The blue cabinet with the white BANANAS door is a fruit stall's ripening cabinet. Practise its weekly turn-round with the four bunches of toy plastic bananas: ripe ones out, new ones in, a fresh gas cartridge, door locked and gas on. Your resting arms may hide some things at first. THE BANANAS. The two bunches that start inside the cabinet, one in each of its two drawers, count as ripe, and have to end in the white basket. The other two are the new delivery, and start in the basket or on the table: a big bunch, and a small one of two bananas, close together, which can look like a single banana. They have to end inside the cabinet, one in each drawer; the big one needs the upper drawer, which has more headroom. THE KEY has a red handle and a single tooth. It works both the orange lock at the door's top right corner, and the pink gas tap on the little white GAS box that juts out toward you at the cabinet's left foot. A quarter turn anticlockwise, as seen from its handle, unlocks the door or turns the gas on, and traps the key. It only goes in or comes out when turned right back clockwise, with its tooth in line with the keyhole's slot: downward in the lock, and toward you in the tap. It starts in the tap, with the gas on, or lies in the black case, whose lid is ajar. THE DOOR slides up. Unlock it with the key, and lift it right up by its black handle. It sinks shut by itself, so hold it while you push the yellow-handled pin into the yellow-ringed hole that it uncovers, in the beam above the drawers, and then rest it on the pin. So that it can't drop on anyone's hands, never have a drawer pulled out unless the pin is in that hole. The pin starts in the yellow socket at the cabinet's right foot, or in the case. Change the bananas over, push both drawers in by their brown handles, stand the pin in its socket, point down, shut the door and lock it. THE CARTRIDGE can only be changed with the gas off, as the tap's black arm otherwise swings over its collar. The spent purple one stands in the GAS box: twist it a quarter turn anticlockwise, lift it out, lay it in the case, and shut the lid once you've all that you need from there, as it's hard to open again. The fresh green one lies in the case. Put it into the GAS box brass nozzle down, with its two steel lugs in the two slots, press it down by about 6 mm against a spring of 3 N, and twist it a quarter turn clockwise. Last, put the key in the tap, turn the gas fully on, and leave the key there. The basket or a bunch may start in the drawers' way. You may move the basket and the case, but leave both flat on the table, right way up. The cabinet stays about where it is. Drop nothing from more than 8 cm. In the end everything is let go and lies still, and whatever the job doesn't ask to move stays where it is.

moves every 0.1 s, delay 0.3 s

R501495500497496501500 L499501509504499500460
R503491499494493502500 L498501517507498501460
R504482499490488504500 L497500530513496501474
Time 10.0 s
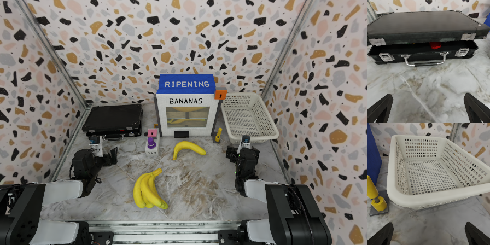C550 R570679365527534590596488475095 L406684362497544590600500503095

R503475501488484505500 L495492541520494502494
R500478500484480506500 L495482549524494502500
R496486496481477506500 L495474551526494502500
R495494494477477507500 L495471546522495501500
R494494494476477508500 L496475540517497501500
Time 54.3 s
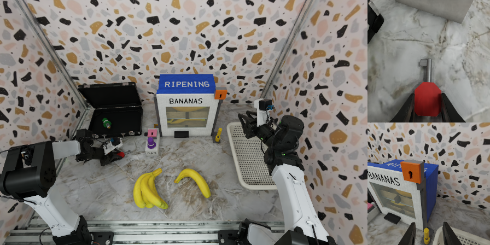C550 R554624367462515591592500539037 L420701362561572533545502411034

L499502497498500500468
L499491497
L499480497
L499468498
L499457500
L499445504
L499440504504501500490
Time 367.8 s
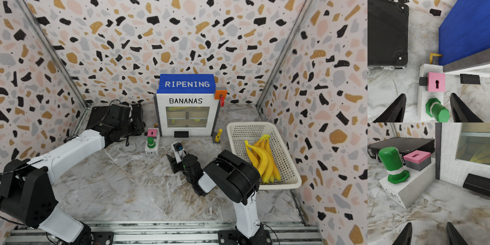C550 R479690358442529576581507559046 L450663379520570568595469504060

R496472505515497500500 L531446512529520509500
R496472505515497500500 L531446512529520509500
R496472505515497500500 L531445511530519508500
R497472505515498500500 L531444511531519508500
R497472505515498500500 L532443511532518507500
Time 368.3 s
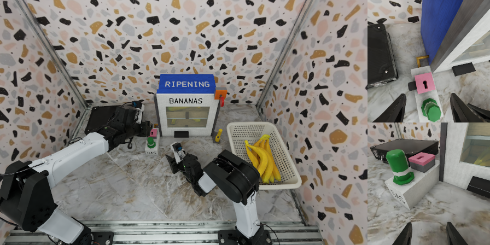C550 R478690357440528575579507561046 L459659378527564571596487475060

R497473505514498500500 L532442510532518507500
R497475505513498500500 L532442509532518507500
R497475505513498500500 L532443509533517507500
R497475505513498501500 L532442509533517506500
R497475505513498501500 L532442509533516506500
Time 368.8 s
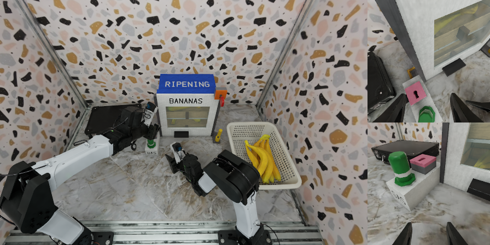C550 R478689358440527575579506561046 L469654377536557574587508452060

R498475505513498501500 L532444508533516506500
R498476505512499500500 L532445508533516506500
R498477505512499500500 L533445508532516506500
R498477504512499500500 L534446509532516505500
R498478504512499500500 L534447509531516504500
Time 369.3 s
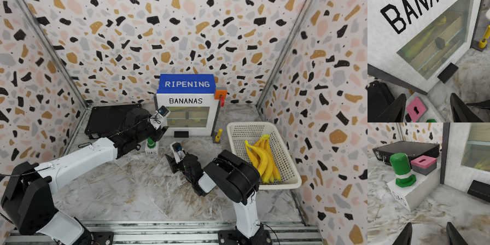C550 R478688358439526575578505562046 L479648376544548575571533437060

R498478504512499500500 L532446510530514502500
R498477504512499500500 L529446510528512500500
R498477504512499500500 L522447511524508497500
R498477504512499500500 L520449510523507495500
R498478504512498500500 L518451510521506494500
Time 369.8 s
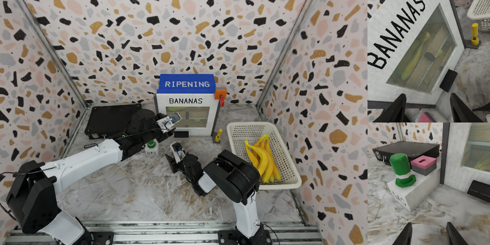C550 R478688358439526575578505562046 L489644374552542574551555433060

R498477504512498500500 L519452510521506494500
R498479504511499500500 L520452509521506494500
R498481504510499500500 L520451509521506494500
R499481504509499500500 L519450509521506493500
R498481503509499501500 L516451510519505492500
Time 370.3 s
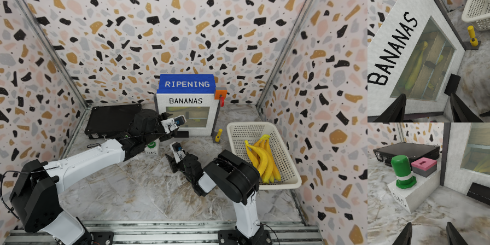C550 R478688358439525575578504562046 L493641374555538574542564436060

R499481503509499501500 L513452511517504491500
R499481504509499501500 L512454510515503490500
R499481504509499501500 L511455510515502489500
R499482503509499501500 L510456510514502489500
R499481503509499501500 L510456510514502489500
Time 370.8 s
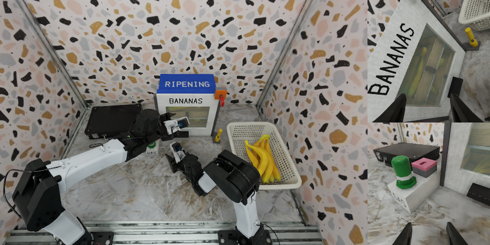C550 R478688358439525575578504562046 L496639374558536573536570438060

R498482503509499500500 L510457510514502489500
R499482503509499500500 L510457510514502489500
R499482503509499500500 L510457510514502489500
R499482503509499500500 L509458510513501489500
R498482503509499500500 L509458510513501490500
R498482503509499500500 L508460509513501490500
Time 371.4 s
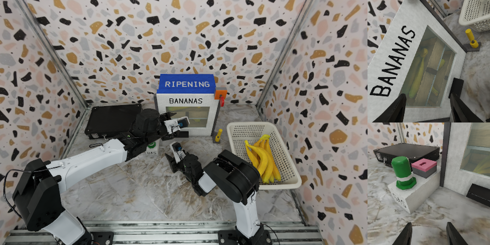C550 R478687358439524575578503562046 L496639374558535573536570438060

R499484503508500501500 L508462508512501491500
R499485503507500501500 L507464508512501491500
R499485503506500501500 L507465508511501491500
R499487502506499501500 L507465508511501491500
R499487502506499501500 L507465508511501491500
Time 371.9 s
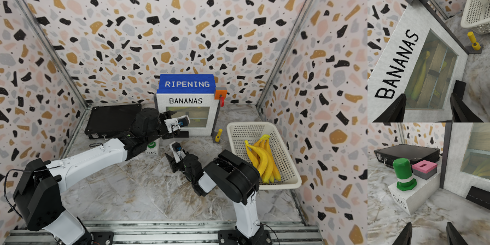C550 R478686358439523575578502563046 L497637375559533574536571439060

R499487502506500501500 L507465508511501491500
R499487502506500500500 L507465508511501491500
R499488502506500500500 L507465508511501491500
R499488502505499500500 L506467507510500491500
R499488502505499501500 L504473506509500493500
R499488502505499501500 L502481504507500494500
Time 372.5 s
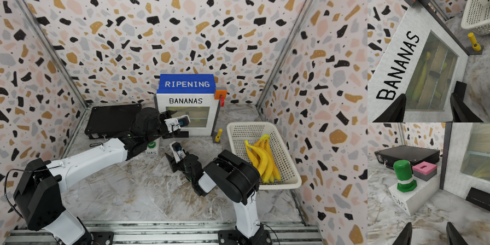C550 R478686358438522576578502563046 L497635375560531574537571440060

R499488502505500500500 L501486503505500496500
R499488502505500500500 L501488503504500496500
R499488502505500501500 L501489503504500497500
R499488502505500501500 L500489503504500497500
R499488502505500501500 L500489503504499497500
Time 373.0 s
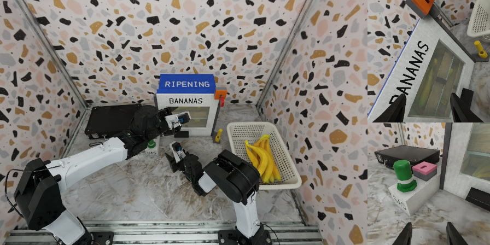C550 R478686358439522576578502563046 L499631376561525575539572443060

R499488502505499501500 L500489503504499496500
R499488502505499501500 L500489503504499496500
R499488502505500501500 L500489503504499496500
R499488502505500501500 L500490503504499497500
R499488502505500500500 L500490503504499497500
R499488502505500500500 L500492503503499497500
R499488502505500501500 L499493503503499498500
R499488502505499501500 L499494503502499498500
R499488502505499501500 L499494502502499498500
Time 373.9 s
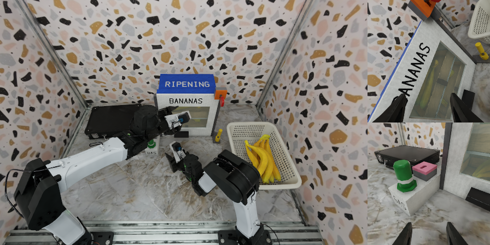C550 R478686358438522576578502563046 L499629376562524575540573444060

R499488502505499501500 L499495502
R499488502505500501500 L499495502
R499488502505500500500 L499494502502499498500
R499488502505500500500 L499495502
R499488502505500501500 L508490500508502502500
R499488502505499501500 L517487498514506505500
R499488502505499501500 L525483496520508508500
R499488502505500500500 L529480495523510509500
R499488502505500500500 L529477494524510509500
R499488502505500500500 L529475494525510509500
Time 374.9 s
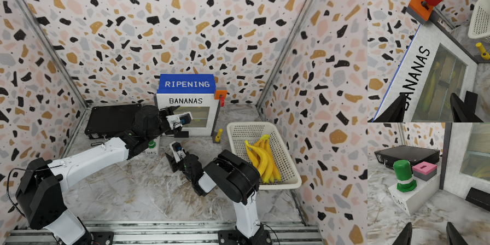C550 R478686358439522576578502563046 L501629376563522574535577447060

R499488502505499501500 L528474494526510509500
R499488502505499501500 L529476493526510509500
R499488502505500501500 L529478493526510509500
R499488502505500500500 L529479493525510510500
R499488502505500500500 L529479494524510509500
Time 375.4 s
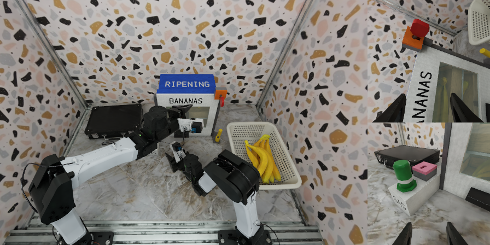C550 R478686358439522576578502563046 L513623373571512569518592465060

R499488502505500501500 L527480495523509508500
R499488501505499501500 L523483496519507506500
R498488501505499501500 L519489499513505504500
R499488502505500501500 L516492502508503502500
R499488502505500500500 L513494504505501501500
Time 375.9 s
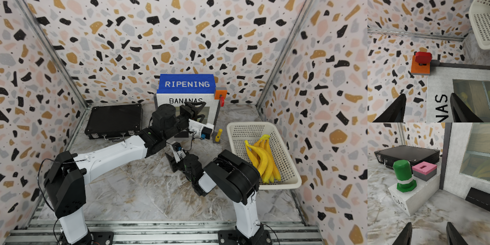C550 R478686358439522576578502563046 L525616371578504562503599490060

R499488502505500500500 L508497503503501500500
R499488502505500501500 L507499503
R499488501505499501500 L507501503
R498488501505499501500 L509500504
R499488501505500501500 L509501504501500501500
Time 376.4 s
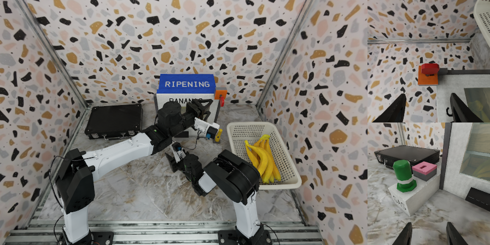C550 R478686358439522576578502563046 L530613372580500560500600499060

R499488502505500501500 L508502503
R499488502505500500500 L506502502
R499488502505500501500 L503503501
R499488502505499501500 L502503500
R498488501505499501500 L502502500
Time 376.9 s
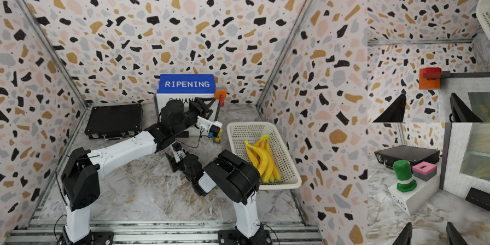C550 R478686358439522576578502563046 L533613374581499559500600500060

R499488502505500500500 L502502500
R499488502505500500500 L502502500
R499488502505500501500 L502502500
R499488501505499501500 L501502500
R499488501505499500500 L501502500
R499488502505500500500
R499488502505500501500
R499488502505500501500
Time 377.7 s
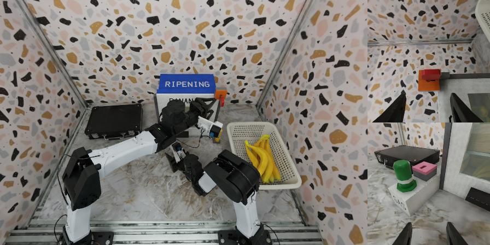C550 R478686358439522576578502563046 L534613374581500559500600501060

R499488502505500501500
R489481503503495498512
R480473504501491495512
R469463506498487493507
R463455506497484491500
R472469501497486491500
R475485498495487489500
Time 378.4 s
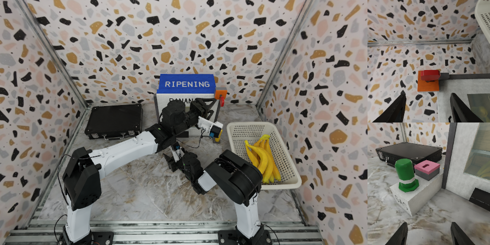C550 R475684359436526573576501565058 L534613374581500559500600500060

R476496497493487488500
R473500504495490491500
R472501509499492495500
R475513510500495495500 L510500506
R479519508500496495500 L517500510
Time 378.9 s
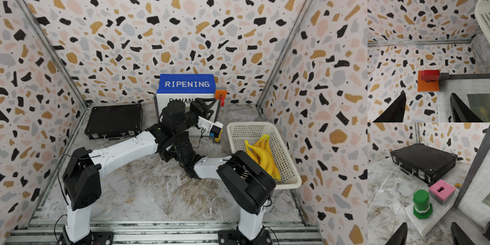C550 R465673361429534562566500575058 L534613374581500559500600500060

R482510507501497497500 L519500510
R482499509504497500500 L517503509
R482494510505497501500 L513502507
R482494510505498501500 L511499507
R484494507504498500500 L507500505
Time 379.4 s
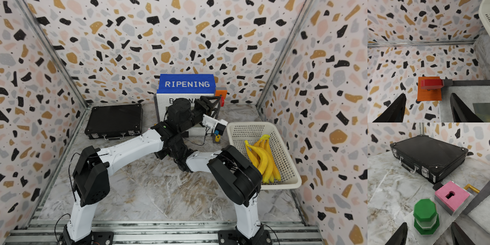C550 R458680365429540558563501577058 L539613376581499559500600501060

R488493504504498500500 L506501505
R491492502504498500500 L506501505
R493493502504498500500 L507501505
R494493502504498500500 L507502505
R494493502504498500500 L506502504
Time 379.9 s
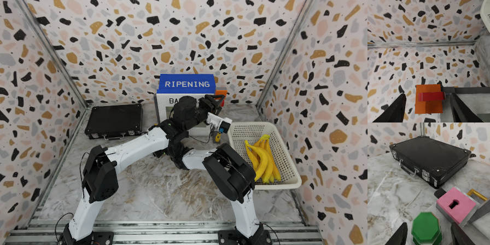C550 R455680367428540557563501578058 L543613379581499559500600501060

R494493502504498500460 L504502503
R494493502504498500460 L502501501
R494493502504498500461
R494493503504499500472
R495493503504499501472
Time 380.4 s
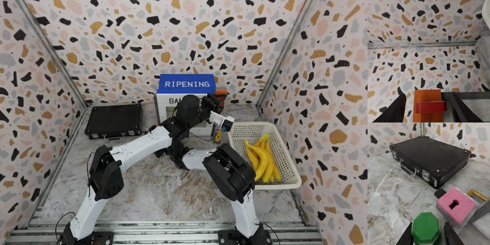C550 R455680367428540557563501578034 L545614381581500559500600501060

R496493503503500501472
R496493503503500501490
R496493503503500501490
R496493503503500501490
R496494502503500502490
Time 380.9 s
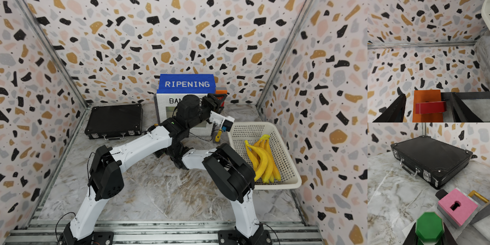C550 R454680367428540557562499579029 L545614381581500559500600500060

R496494502503500502490
R496494502503500502490
R496494503503503502490
R496494503503507502490
R497494503503510502490
R498494503502512502490
R498494503502513503490
R499494504502514503490
R499494504502514503490
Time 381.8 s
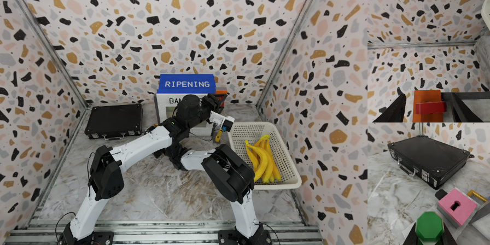C550 R454681367431540560565498576029 L545614381581500559499600500060

R500494504502514504490
R501494505501513504490
R500494504501513504490
R500494505501513504490
R500494505501512505490
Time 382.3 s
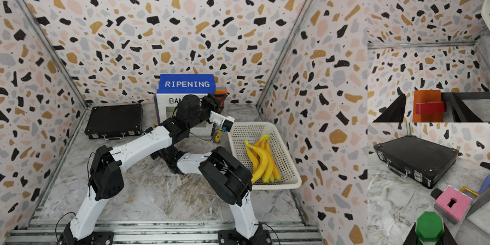C550 R454681368440540569574496567029 L545614381581500559499600500060

R500494505500510505490
R501494504500509505490
R501494505500509505490
R501494505500509505490
R501494504500509505490
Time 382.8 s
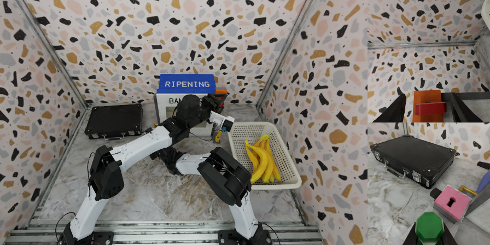C550 R454681368443540572576495564029 L545614381581500559499600500060

R501494504500509505490
R501494504500509505490
R501494505500509505490
R501494504500509505490
R501494505500508505490
R501494504500508505490
R501494504500508505490
R501494504500508505490
R500494503500502505490 L499500500500500500490
